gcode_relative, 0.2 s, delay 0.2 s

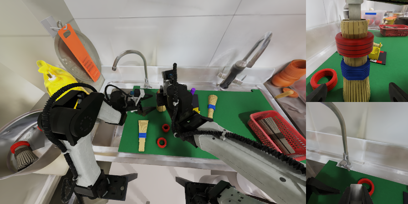R 398 -17 205, 92 28 -27, 29 -96 1, 15. L 387 38 96, 28 -96 -3, -96 -28 1, 81. Camera 78 -2 556, 55 7 -83, 7 -100 -3

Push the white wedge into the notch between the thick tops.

T1 G91 G1 X-0.5 Y-0.5 Z-12.3 A-0.7 B1.0 C-0.2 S0.0
T2 G91 G1 X0.0 Y0.0 Z0.0 A0.0 B0.0 C0.0 S81.1
